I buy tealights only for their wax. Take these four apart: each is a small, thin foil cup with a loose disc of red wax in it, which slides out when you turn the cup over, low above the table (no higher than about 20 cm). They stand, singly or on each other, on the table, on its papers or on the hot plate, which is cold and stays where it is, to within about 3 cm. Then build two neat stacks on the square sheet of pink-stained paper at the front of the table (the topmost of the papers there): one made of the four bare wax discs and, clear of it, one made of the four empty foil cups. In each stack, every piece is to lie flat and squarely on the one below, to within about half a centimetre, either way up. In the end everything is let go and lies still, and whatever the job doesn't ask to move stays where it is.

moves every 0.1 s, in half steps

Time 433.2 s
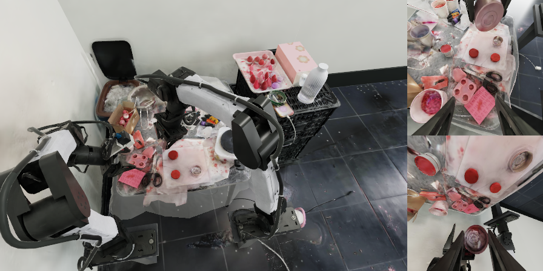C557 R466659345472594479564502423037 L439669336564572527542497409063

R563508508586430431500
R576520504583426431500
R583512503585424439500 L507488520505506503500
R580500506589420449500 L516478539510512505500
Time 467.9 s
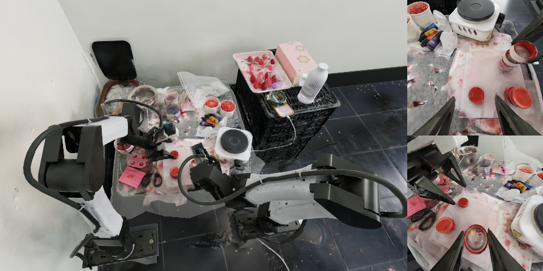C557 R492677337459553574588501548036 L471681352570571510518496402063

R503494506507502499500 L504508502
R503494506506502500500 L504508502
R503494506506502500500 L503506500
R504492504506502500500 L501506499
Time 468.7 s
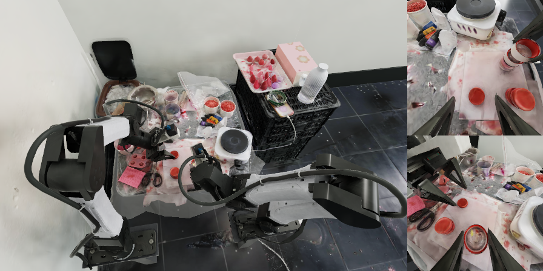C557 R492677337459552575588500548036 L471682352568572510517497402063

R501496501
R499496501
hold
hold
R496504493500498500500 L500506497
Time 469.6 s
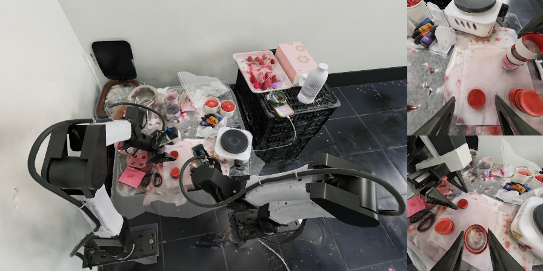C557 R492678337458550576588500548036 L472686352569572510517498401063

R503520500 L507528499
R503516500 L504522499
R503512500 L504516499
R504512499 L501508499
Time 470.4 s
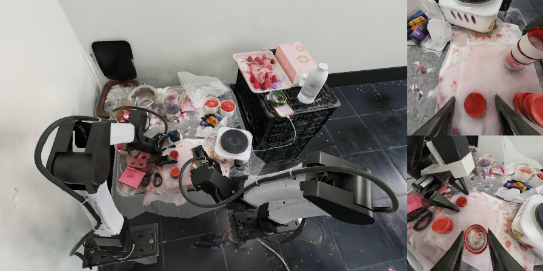C557 R492679337459551576588499548036 L473690351569572510517497402063

hold
hold
hold
hold
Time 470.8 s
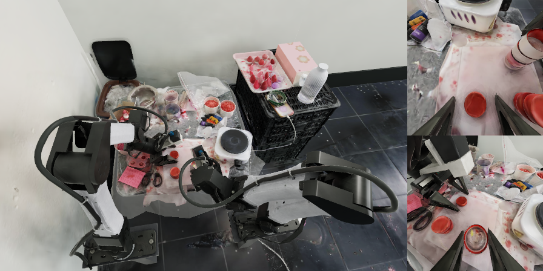C557 R492680337459551576588499548036 L473690351569572510517497402063

R500500500500500500535 L500500500500500500462
R500500500500500500535 L500500500500500500462
R500500500500500500518 L500500500500500500482
L500500500500500500495
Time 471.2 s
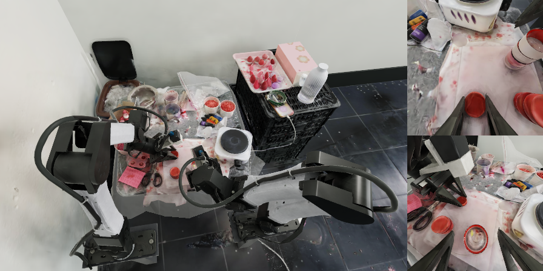C557 R492680337459551576588500548070 L473690351568572510517497402031

L500500500499500499495
L500500500500500500495
R487452504505500509500 L502460520510500499505
R474406510508500517500 L502422538520500498500
R491360508509500522500 L503384530520500498500
R508332506509500522500 L505354517520498498500
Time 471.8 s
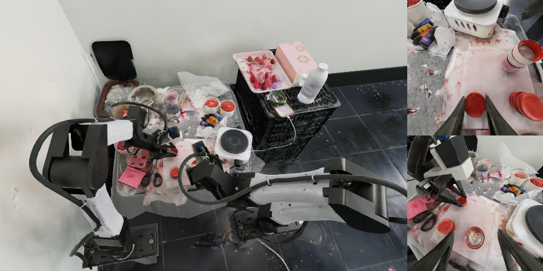C557 R494670337460551576588500547070 L473683352568572510517498402031

R560382497506498513492 L510382454514492498500
R588434491503496506492 L514424396506488497500
R580468487501494501500 L515466376496486498500
R556482487503490500500 L513488397496486498500
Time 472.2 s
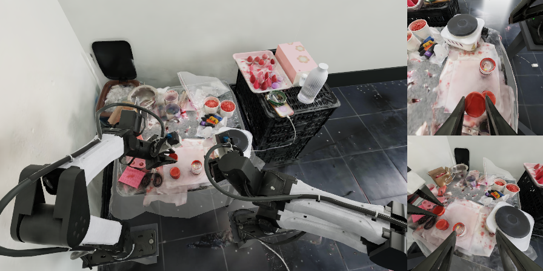C557 R508658337461548578590503543063 L475671338569571515521501402031

R530490489501488499500 L506516446493488501500
R519496488501488499500 L500540476491492502500
R505506490499488496500 L497542494491494502500
R498516491495490491500 L499534493494496503500
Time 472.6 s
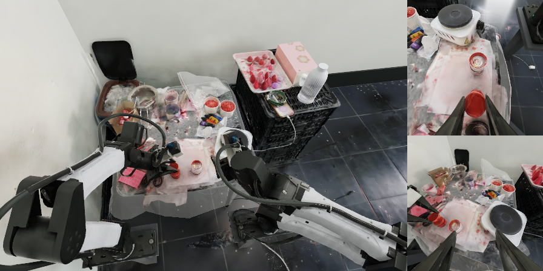C557 R513658336459547578589503545063 L476677332568572515525497403031

R495514494495492491500 L500514497
R495510494496494493500
R496504496499494496500
R496502496
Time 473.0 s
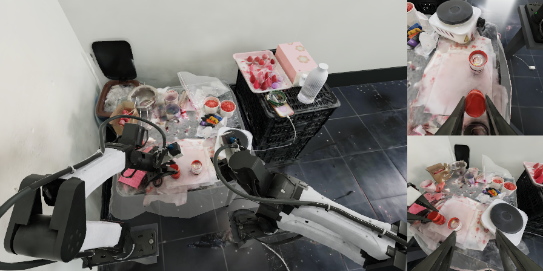C557 R513659336460550577589501546063 L476678331567572516526496404031

R496502496
R496502496
R496500496
R497500497
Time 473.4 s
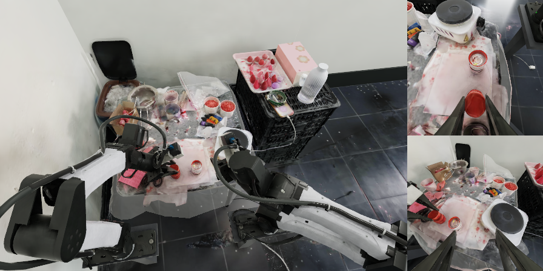C557 R512659336459550576588500547063 L476678331567572515526496404031

hold
hold
hold
hold
L500504500
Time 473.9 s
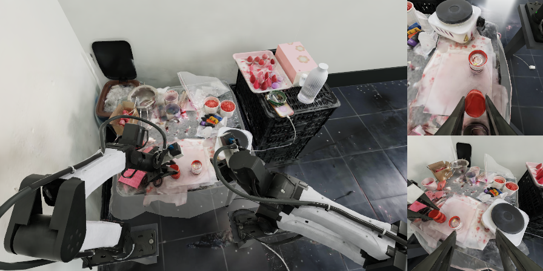C557 R512660335459551576588500548063 L476678331567572516526497404031

L501512499
L500514497
L499516496
L499514499
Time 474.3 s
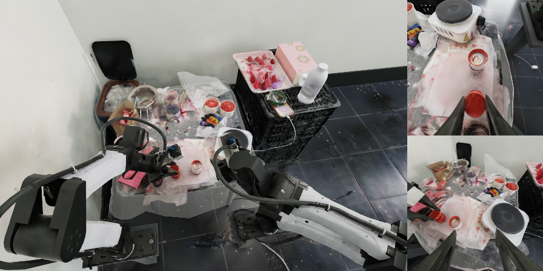C557 R512660335459551576588500548063 L476680331567572517526498403031

L499514499
L499512499
L500510497
L500508497
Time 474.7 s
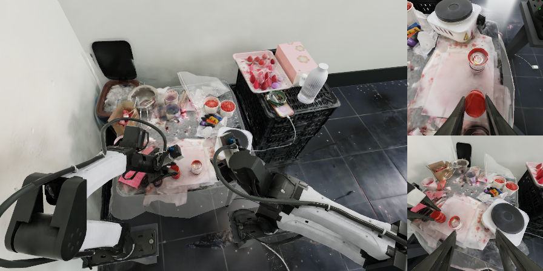C557 R512660335459551576588500548063 L476680331567572517526498403031

L499508499
L499506499
hold
hold
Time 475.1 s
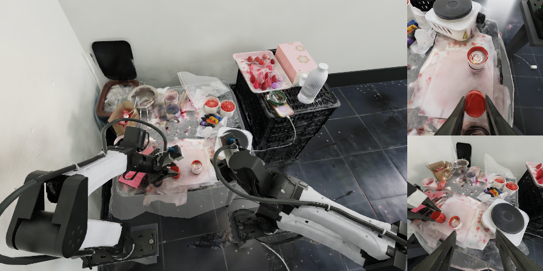C557 R512660335459551576588500548063 L476681331567572516526497404031

hold
L500500500500500500540
L500500500500500500540
L500500500500500500523
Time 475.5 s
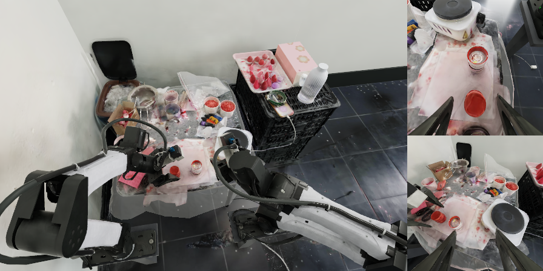C557 R512660335459551576588500548063 L476681331567572516526497404070

hold
hold
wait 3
L501456516509500498500
L504412531519500497500
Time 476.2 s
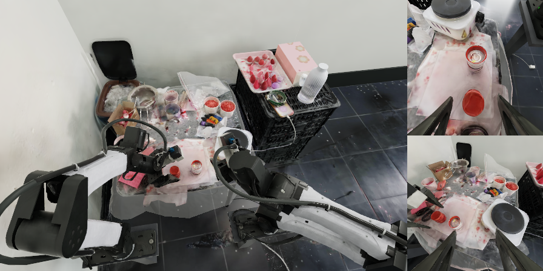C557 R512660335459551576588500548063 L476680330567573515526495404072

L487366536522498494500
L468336537523494493500
L409388533516488494491
L366440537514486495491
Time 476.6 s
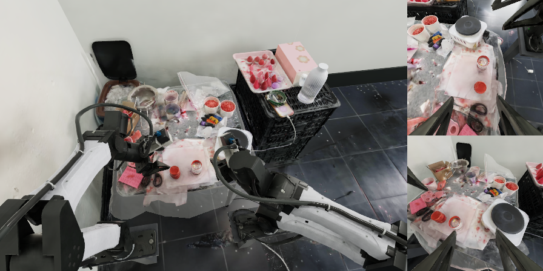C557 R512660335459551576588500548063 L466663334566572522536495407066

L352484533514488498495
L362498532520496501500
L392502527522502504500
L415504522521506508500
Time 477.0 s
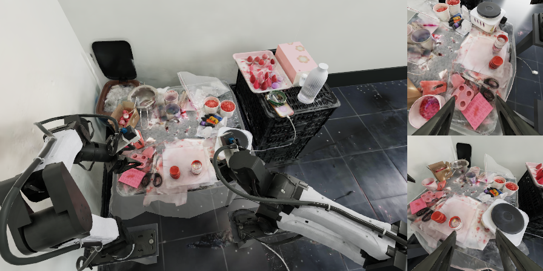C557 R512659335459550576588500548063 L443666337563572528546494411064

L453512505512508505500
L474520492506506500500
L493512490503506500500
L506506492501508499500
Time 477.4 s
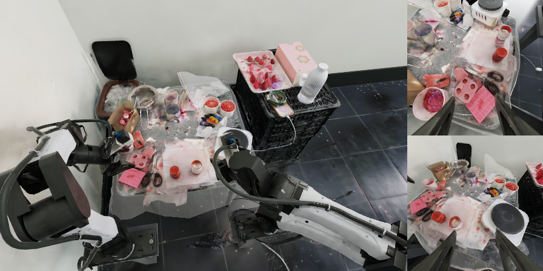C557 R512659335459550576588500548063 L439669337563572528544496410064

L507502493501506499500
L506500495
L506500495
L506500495
L504500496
L504500496
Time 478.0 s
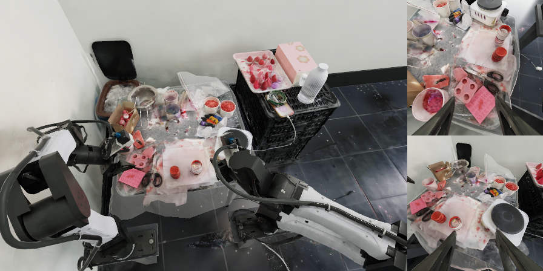C557 R512659335459550576588500548063 L439669336563572528543497410064

L504500496
L504500496
hold
hold
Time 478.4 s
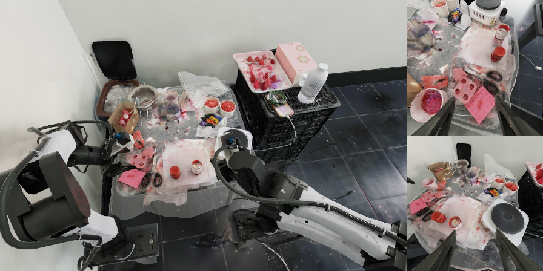C557 R512659335459550576588500548063 L439669336564572527542497409064

hold
hold
hold
hold
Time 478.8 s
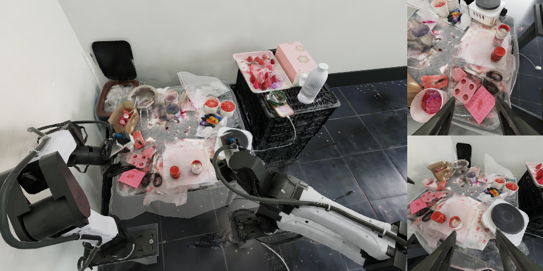C557 R512659335459550576588500548063 L439669336564572527542497409064

hold
hold
hold
hold
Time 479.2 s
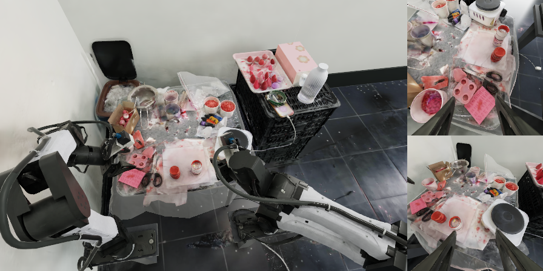C557 R512659335459550576588500548063 L439669336564572527542497409064

hold
hold
hold
hold
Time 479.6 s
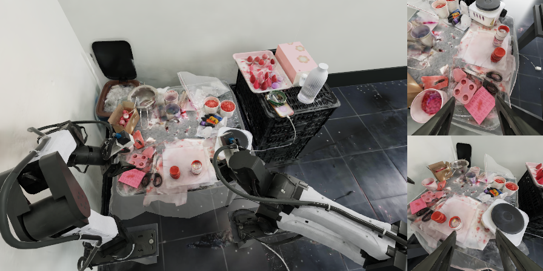C557 R512659335459550576588500548063 L439669336564572527542497409064

done
